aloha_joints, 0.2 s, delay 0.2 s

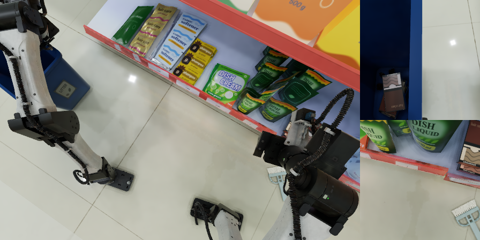R joints -12 77 99 -85 -6 -12, 273 -270 307, 46 1 -89, 3 -100 1, 94. L joints 30 116 135 -80 -26 -35, 358 525 289, 14 59 -79, 96 -29 -5, 7. Camera 125 -35 861, 22 7 -97, 33 -95 0
[0.524, 2.032, 2.357, -1.404, -0.454, -0.614, 0.07, -0.213, 1.349, 1.726, -1.483, -0.104, -0.214, 1.00]

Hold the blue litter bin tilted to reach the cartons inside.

[0.505, 2.123, 2.474, -1.528, -0.537, -0.736, 0.00, -0.213, 1.349, 1.726, -1.483, -0.104, -0.214, 1.00]
